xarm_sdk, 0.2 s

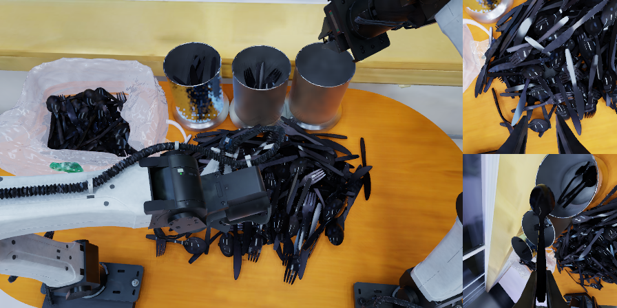R 378 -114 317, 43 37 -82, -68 -47 -56, 11. L 146 71 143, 42 -2 -91, -28 -95 -11, 32. Camera -67 0 729, 46 7 -88, 8 -100 -3
right.set_servo_cartesian([378.4, -113.6, 317.2, -145.7, 2.9, -53.3])
right.set_gripper_position(98)
left.set_servo_cartesian([145.6, 70.7, 142.5, -172.9, -24.1, -19.4])
left.set_gripper_position(285)

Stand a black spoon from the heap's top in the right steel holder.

right.set_servo_cartesian([401.3, -119.3, 285.2, -150.4, 12.9, -61.9])
right.set_gripper_position(60)
left.set_servo_cartesian([125.9, 63.7, 128.1, -170.8, -28.9, -12.4])
left.set_gripper_position(288)
